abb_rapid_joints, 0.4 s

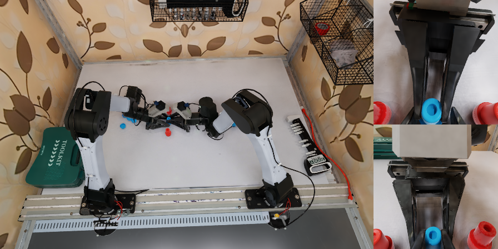R joints 34 134 58 62 -49 -12, 347 78 33, 12 98 -16, 99 -11 3, 17. L joints -11 120 64 -19 59 71, 346 91 17, -3 -87 -49, -100 3 2, 37. Camera -174 10 831, 52 -1 -85, -3 -100 -1
T_ROB_R: MoveAbsJ [33.6,134.3,58.5,61.8,-48.5,-12.3], vmax, fine, tool0;
T_ROB_R: g_MoveTo 17.2;
T_ROB_L: MoveAbsJ [-11.3,119.7,63.9,-18.6,59.2,71.0], vmax, fine, tool0;
T_ROB_L: g_MoveTo 36.8;

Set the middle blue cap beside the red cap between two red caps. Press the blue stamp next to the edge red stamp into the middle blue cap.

T_ROB_R: MoveAbsJ [33.5,132.6,57.7,58.2,-48.6,-12.8], vmax, fine, tool0;
T_ROB_R: g_MoveTo 2.8;
T_ROB_L: g_MoveTo 37.1;
